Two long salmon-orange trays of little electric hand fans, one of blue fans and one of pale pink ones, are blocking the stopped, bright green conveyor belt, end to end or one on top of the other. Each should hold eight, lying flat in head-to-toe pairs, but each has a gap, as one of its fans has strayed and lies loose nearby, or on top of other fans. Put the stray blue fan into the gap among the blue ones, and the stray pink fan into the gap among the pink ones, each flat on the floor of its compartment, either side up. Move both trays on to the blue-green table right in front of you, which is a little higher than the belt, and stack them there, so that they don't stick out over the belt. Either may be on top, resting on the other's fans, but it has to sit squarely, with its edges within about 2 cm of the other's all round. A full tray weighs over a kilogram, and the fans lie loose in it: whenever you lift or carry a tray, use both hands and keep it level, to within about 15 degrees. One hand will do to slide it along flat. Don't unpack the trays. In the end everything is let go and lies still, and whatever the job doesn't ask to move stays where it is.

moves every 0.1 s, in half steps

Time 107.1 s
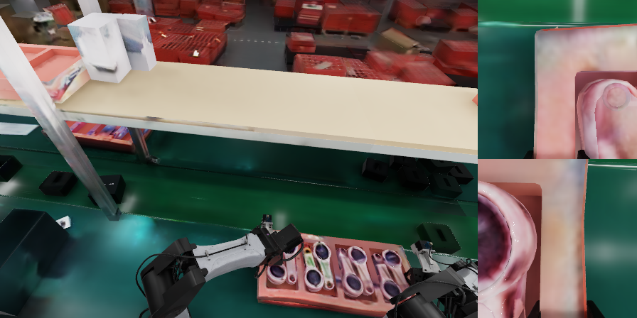C546 R650699314503590543600500492030 L531697332508591540599496490030

R494498494498504504500 L485520485493502511500
R495468492498504504500 L485490481493502511500
R495440488498504504500 L484456477493502509500
R495410486 L486424477494502506500
R497390486 L491396479
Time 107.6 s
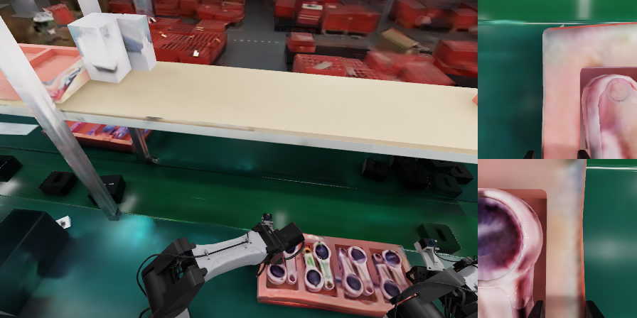C546 R650693314501591542600503491030 L530693331505592538599499490030

R495370482 L488374473
R493356478 L482360465
R488346475 L477352461494500506500
R484344471 L471352458493498509500
R476392475 L463400462493498511500
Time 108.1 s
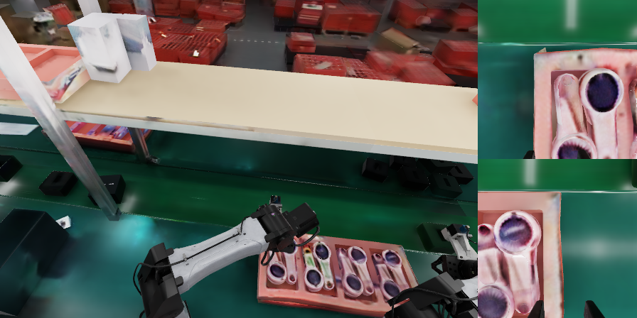C546 R653665311506590543599499489030 L533664330511591541599493488030

R475446482498498506500 L460456467491498515500
R473494488497496510500 L460504471489498519500
R485500491496498506500 L468506478491498515500
R496496494 L479504483495500510500
R502496496 L485502485495500508500
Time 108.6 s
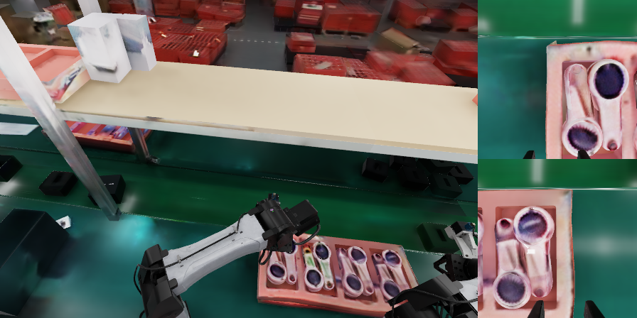C546 R649662310501591542599503489030 L529662327506592538599498489030

R504496498 L489500489496500506500
R506494500 L493498492
R506494500 L498496498
R506494500 L502494500
L504494502
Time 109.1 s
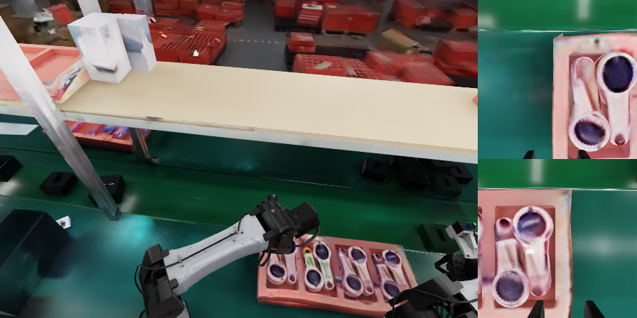C546 R649661309502591542599502490030 L528662325503593536599500489030

L504496502
hold
hold
hold
hold
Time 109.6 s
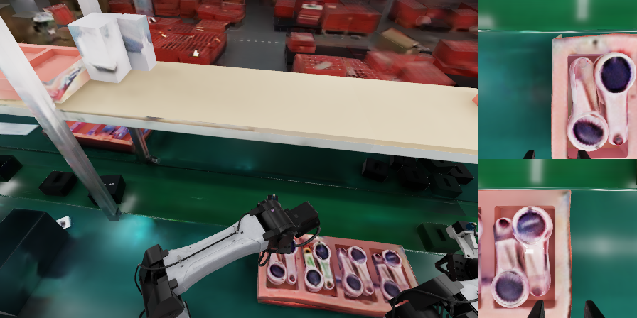C546 R650661309502591542599502490030 L528662325504593537599500489030

hold
hold
hold
hold
hold
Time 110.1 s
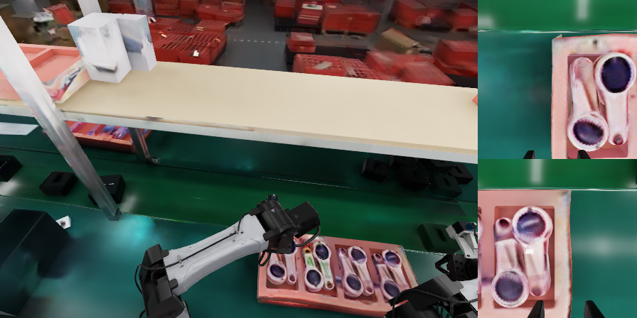C546 R650661309502591542599502490030 L528662325504593537599500489030

hold
hold
hold
hold
hold
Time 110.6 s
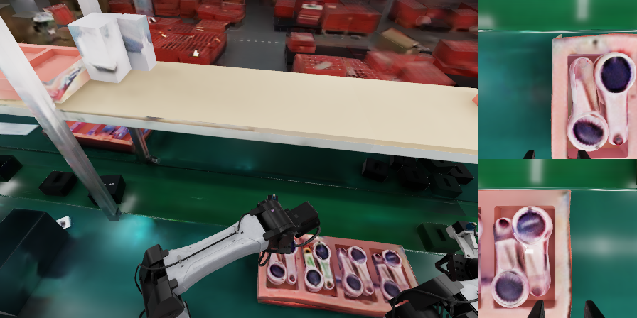C546 R650661309502591542599502490030 L528662325504593537599500489030

done
